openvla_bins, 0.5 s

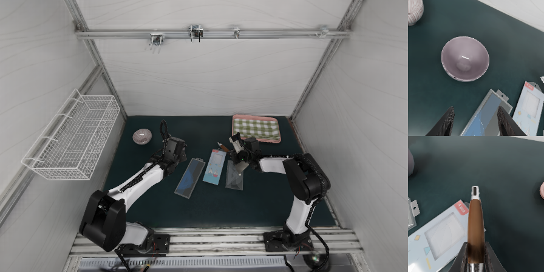R 146 94 997, -55 -8 83, 80 -36 48, 18. L -137 86 879, -2 -11 99, 94 -35 -2, 50. Camera 886, 0 -63 -77

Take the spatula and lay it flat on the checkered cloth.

113 139 112 147 131 126 0 155 116 121 112 138 118 136
